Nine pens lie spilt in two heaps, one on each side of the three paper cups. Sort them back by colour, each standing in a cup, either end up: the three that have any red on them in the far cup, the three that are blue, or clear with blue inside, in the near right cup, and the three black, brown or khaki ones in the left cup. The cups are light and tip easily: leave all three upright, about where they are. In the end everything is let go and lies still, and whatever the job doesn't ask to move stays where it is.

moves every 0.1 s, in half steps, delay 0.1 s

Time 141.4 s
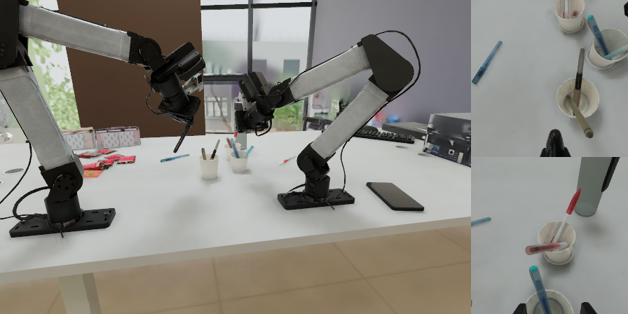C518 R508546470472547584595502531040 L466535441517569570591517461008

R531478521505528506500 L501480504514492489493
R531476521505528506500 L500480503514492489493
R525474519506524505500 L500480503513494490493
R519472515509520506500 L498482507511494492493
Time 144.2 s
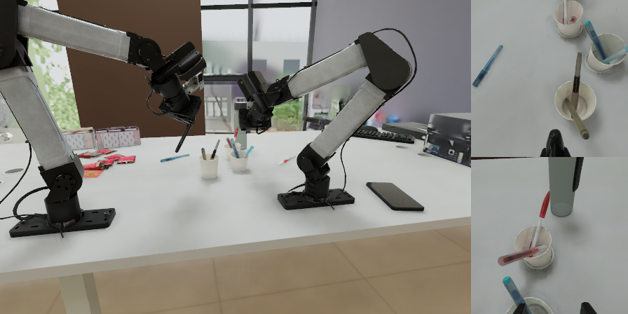C518 R512545473483547587598502518040 L467534440517567572591517463008

R497490502 L496486505510494493493
R497490502 L496484505510494493493
R497490502 L496486505510494493493
R497490502 L496486505510494493493
R497490502 L496486505508494491493
R497490502 L496486505508494491493
R497492502 L496486505508494491493
R498496501 L496486505510496493493
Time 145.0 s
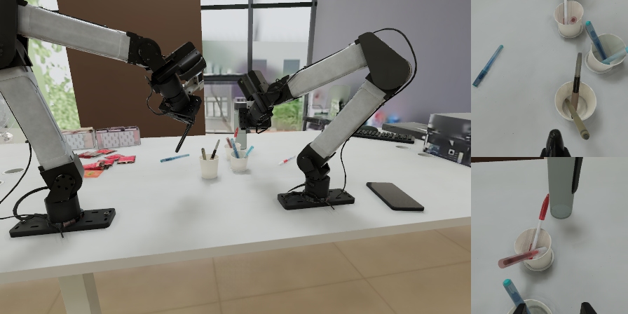C518 R512544473483546587598503518040 L467534440517567572591517463008

L496486505510496493493
L498486507508496494493
L499488506508496494493
L499488506506496495493
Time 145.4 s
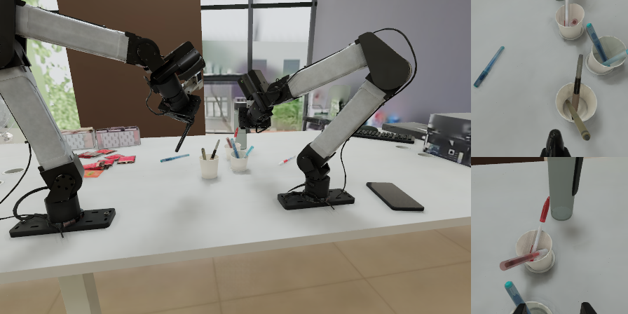C518 R512543473482545587598504518040 L466533441517566573592517464008

L499488506506496495493
L499490506506496495493
R519510508494514499500 L502488503508496494493
R539520518488528501500 L504486499510496493493
R555530523484542499495 L504486499510496493493
R565540523479548499495 L503486500510496493493
R569548518478548497500 L501488504508496494493
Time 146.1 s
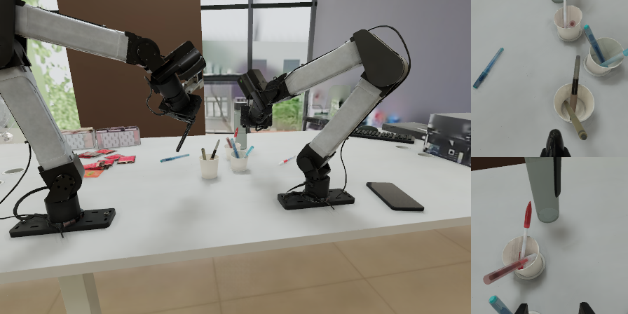C518 R517545477495548587600507501035 L467533440518565574592517463008

R574550514478550497500 L498490504508496494493
R573550510478550497500 L498502501503498500493
R570550507478550497500 L498514497498502504493
R566550505476548498500 L499514496
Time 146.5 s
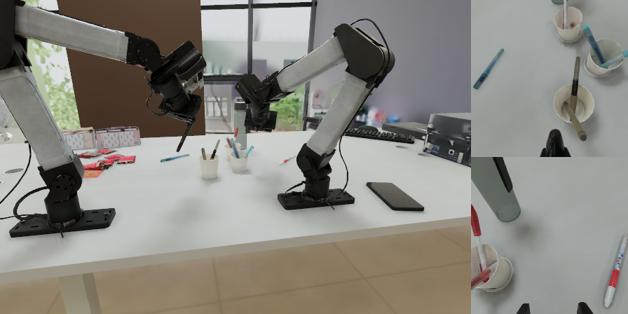C518 R526550481515556581597508476035 L467533440517565574592517464008

R563552500474548499500 L499514496
R562554496473546501500 L498512497
R560556490471546502500 L498512497
R553558484474538502500 L498512497
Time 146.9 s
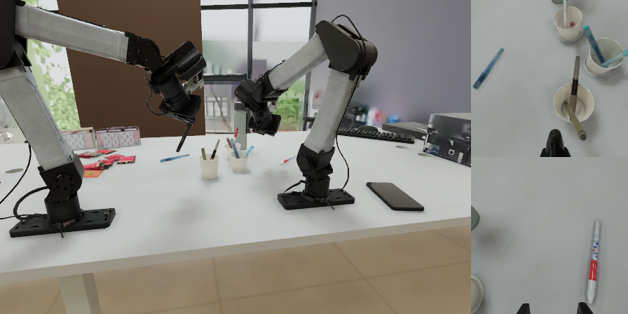C518 R533555483532564570588508453035 L467533440517565574592517463008

R541558479476526501500 L498512497
R533556475478518501500 L499512498
R526550475478512501500 L499510498
R523550475480508500500 L500508497
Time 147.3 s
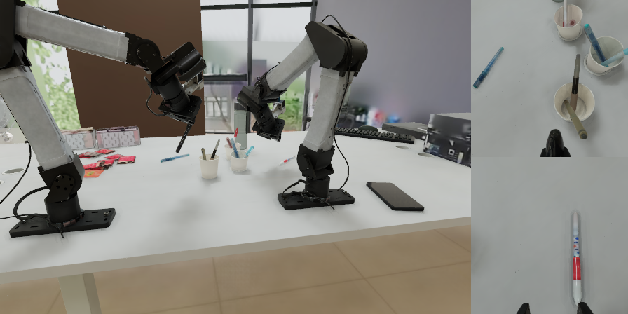C518 R538559483538568563581510442035 L467534440517566573591517463008

R522550473479506499500 L502506499
R522550473478506497500 L502506499
R519548473479504496500 L502506499
R520546467477502493500 L502506499
